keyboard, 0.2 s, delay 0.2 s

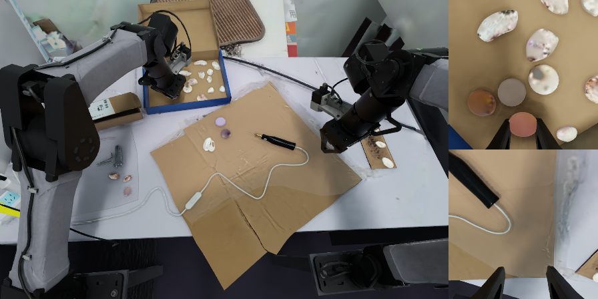R 285 472 244, 0 100 1, 87 0 49, 47. L -142 539 450, 8 96 27, 87 7 -49, 27. Camera 564, 3 90 43, 100 -3 0

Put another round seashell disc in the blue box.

R> a25 w1 q3 L> a1 z15
